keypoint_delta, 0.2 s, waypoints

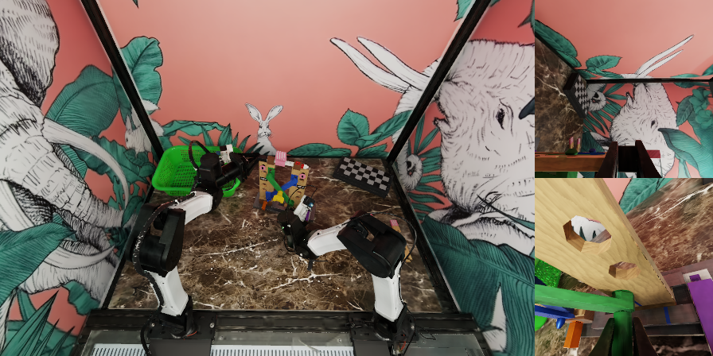R 98 810 518, -1 38 92, 82 53 -21, 16. L -34 603 601, 78 -1 63, 0 -100 -1, 16. Camera 879, 1 77 64, 100 -1 0

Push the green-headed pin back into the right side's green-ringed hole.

R511498497500508497494502499 L500500500500505500500496500
